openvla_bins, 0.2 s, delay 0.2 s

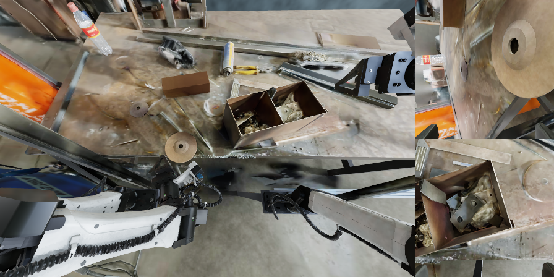R 362 -125 303, 2 -16 99, 100 0 -2, 94. L -143 93 468, -25 -65 72, 26 67 70, 79. Camera 554, -2 -36 -93

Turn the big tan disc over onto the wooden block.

128 128 128 128 128 128 255 129 135 149 131 127 134 211
